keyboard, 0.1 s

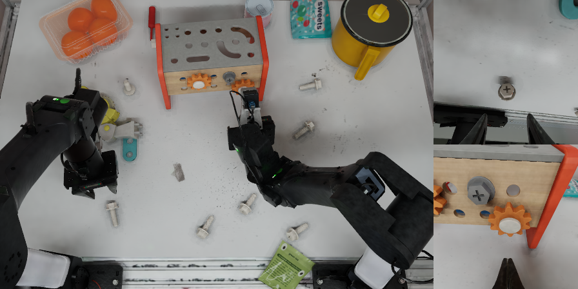R 72 804 363, -11 41 91, 99 -3 14, 0. L -238 801 173, 7 94 -34, 97 1 23, 43. Camera 876, 1 94 33, 100 -1 0

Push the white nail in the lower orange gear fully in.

L> a1
